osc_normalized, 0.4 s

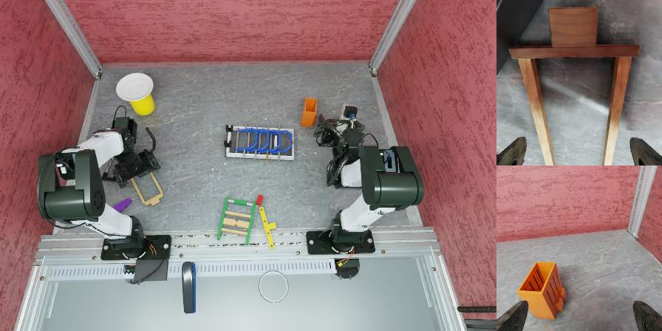R 377 -326 125, 98 -8 -17, -9 -99 -7, 99. L 228 320 21, 2 1 -100, 51 -86 0, 93. Camera -195 -17 917, 46 -2 -89, -3 -100 0

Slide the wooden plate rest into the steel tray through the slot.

[0.000, 0.000, 0.000, 0.000, 0.000, 0.000, -0.99, 0.008, -0.006, -0.021, 0.000, -0.001, 0.000, -0.89]
